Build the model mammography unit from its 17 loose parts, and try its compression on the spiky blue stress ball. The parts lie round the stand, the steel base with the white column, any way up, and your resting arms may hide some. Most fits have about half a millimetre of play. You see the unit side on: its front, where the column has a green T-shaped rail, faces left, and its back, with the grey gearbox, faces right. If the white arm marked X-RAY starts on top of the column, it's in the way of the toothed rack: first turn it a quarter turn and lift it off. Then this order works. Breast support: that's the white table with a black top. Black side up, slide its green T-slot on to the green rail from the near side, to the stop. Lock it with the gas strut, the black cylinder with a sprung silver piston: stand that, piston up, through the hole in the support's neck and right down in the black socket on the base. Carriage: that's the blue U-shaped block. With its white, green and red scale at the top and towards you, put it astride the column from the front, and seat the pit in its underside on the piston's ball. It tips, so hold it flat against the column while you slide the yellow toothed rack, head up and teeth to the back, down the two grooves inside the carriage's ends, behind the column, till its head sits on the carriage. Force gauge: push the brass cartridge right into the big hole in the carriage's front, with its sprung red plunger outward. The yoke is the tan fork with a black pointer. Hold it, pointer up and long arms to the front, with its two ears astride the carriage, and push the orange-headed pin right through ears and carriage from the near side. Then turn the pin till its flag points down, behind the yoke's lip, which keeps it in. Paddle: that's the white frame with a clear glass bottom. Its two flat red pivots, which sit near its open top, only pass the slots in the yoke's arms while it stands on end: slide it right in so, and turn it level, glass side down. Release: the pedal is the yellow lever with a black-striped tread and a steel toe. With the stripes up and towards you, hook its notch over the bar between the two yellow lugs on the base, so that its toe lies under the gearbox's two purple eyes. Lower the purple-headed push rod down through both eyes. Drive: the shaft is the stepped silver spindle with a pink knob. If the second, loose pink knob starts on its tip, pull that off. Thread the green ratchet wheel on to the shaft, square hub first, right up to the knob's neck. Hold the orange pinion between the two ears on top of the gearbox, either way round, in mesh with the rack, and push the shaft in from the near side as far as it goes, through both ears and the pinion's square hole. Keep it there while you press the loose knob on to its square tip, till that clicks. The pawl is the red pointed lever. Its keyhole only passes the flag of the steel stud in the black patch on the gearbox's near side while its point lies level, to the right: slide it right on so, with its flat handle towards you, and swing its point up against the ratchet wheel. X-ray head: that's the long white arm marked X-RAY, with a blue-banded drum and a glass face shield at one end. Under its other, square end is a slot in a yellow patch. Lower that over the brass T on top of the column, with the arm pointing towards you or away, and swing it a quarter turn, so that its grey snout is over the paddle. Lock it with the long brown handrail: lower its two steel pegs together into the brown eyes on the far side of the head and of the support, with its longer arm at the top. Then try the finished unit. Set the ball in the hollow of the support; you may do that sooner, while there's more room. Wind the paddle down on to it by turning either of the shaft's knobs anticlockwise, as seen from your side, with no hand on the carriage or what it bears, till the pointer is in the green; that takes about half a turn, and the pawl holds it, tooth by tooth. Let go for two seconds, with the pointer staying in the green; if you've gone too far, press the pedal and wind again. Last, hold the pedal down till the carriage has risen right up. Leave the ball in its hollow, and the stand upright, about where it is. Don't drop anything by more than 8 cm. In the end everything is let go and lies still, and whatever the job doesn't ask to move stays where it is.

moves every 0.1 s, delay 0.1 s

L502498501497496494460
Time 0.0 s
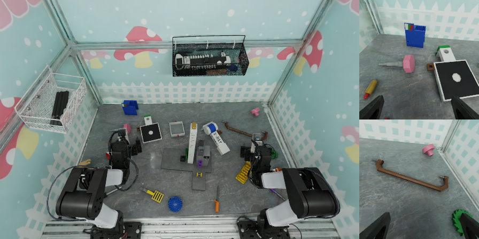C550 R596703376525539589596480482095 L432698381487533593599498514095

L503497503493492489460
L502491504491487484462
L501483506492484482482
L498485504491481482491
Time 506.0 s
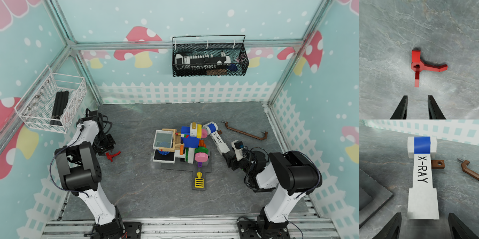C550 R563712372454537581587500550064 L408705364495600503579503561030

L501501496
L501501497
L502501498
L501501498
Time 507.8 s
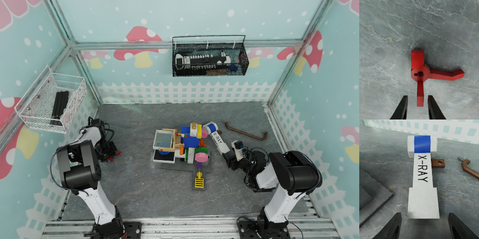C550 R563713371454537580587500550064 L408717361497600501581502559030

L498513505
L499510505
L499507504
L498504505
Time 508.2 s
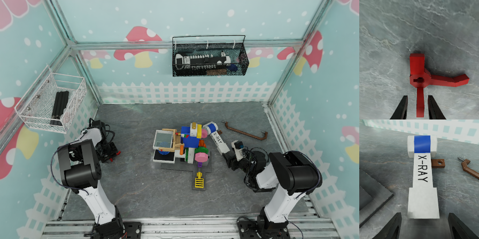C550 R563713371454537580587500550064 L408719361497600501581502558030

L499504504
L499504503
L499504503
L499503502
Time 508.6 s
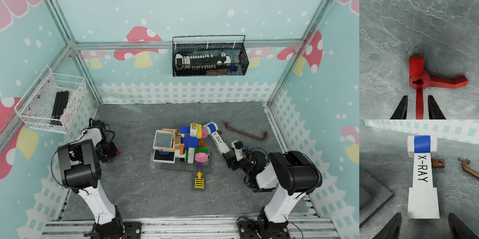C550 R563713371454537580587500550064 L408719362497600502581501558030

L500502501
hold
hold
hold
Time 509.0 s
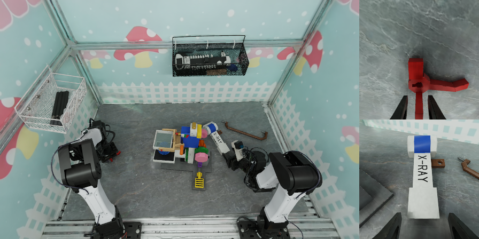C550 R563713371454537580587500550064 L408720362497600502581501558030

L500500500500500500470
L500500500500500500470
L500500500500500500489
L500500500500500500493
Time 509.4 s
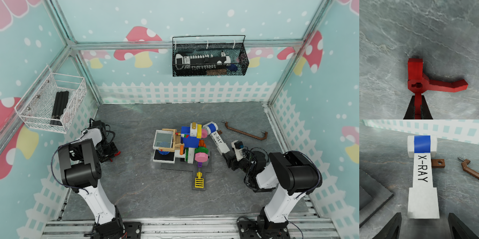C550 R563713371454537580587500550064 L408720362497600503581501558008

L500500500500500500493
L500500500500500500493
L500493499
L500485499
L500477499
L500470500
L499472503
L499476504
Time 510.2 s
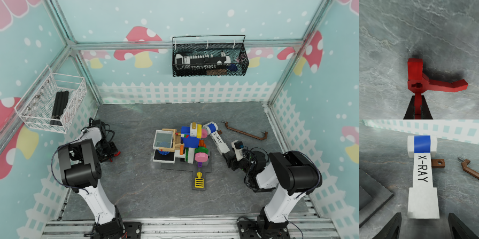C550 R563713371454537580587500550064 L408718361497600500581502558008

L499481503
L499483503
L499483505503500501493
L498485505503500501493
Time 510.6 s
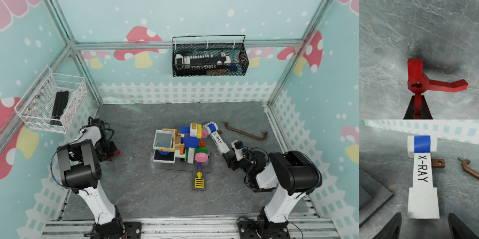C550 R563713371454537580587500550064 L408716361498600500581502558008

L499490504
L500497501
hold
hold
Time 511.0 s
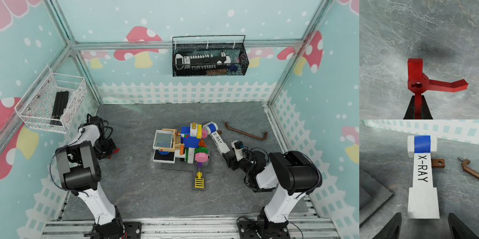C550 R563713371454537580587500550064 L408712362497600502581501558008

hold
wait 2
L512500492505502501493
L524499484509505503493
L533498475513507504493
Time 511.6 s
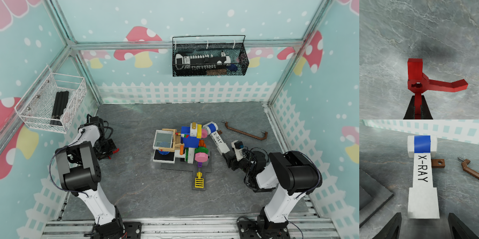C550 R563713371454537580587500550064 L409713360496600504581501558008

L525497486511505503493
L522499491512503503493
L523504490512502504493
L531507478512503504493
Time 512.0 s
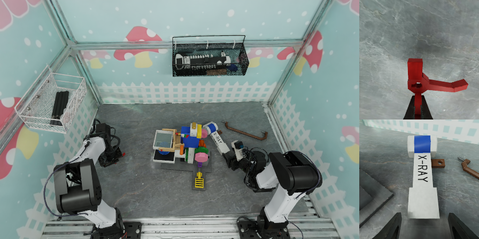C550 R563713371454537580587500550064 L419711353495599514586497552008

L524503485510502504493
L520502488512501505493
L522504488513500505493
L527507479512500506493
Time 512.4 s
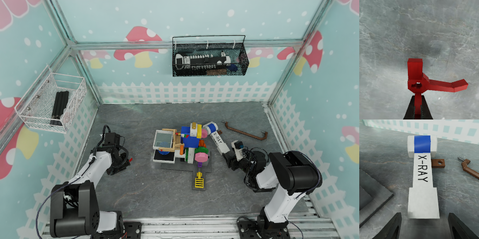C550 R563713371454537580587500550064 L429711346494597525589494546008

L521504486510499504493
L519503491512498504493
L522504491514497505493
L530505485515499505493
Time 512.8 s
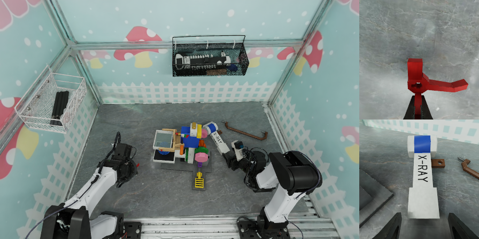C550 R563713371454537580587500550064 L439711339492594535591493540008

L520503491513497504493
L517500497514495503493
L521498500517494503493
L529497498518497503493
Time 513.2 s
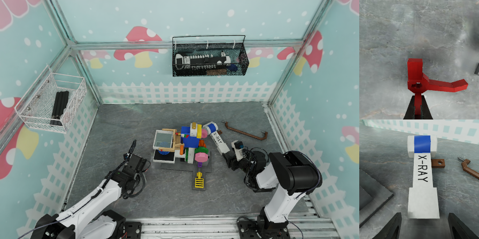C550 R563713371454537580587500550064 L449712335492589545594491533008

L532495500520496501493
L530493503521494501493
L531493504521494501493
L520494506517493500493
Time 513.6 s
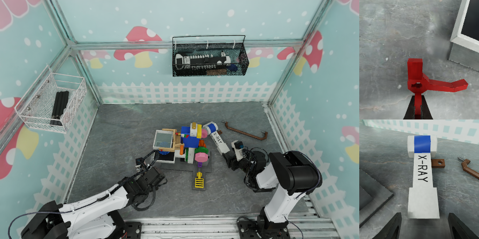C550 R563713371454537580587500550064 L463711331494581558596489525008

L522490508519492499493
L529485509521493498493
L539485506523496499493
L541485505525497499493
